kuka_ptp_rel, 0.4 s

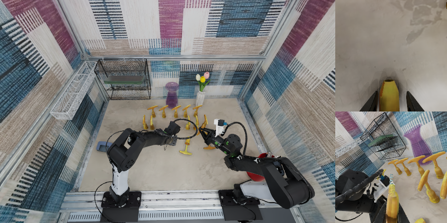R joints 17 76 14 61 -27 33, 314 -130 193, 72 69 -2, 57 -61 -55, 12. L joints -42 110 64 -17 -12 -23, 342 43 22, 44 -14 -89, -27 -96 2, 37. Camera -113 60 883, 63 0 -78, -1 -100 -1

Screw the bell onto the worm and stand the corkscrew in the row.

R: GRIP(0.0)
L: PTP_REL {A1 -0.01, A2 -0.15, A3 -0.36, A4 0.29, A5 0.00, A6 0.19}
L: GRIP(0.0)
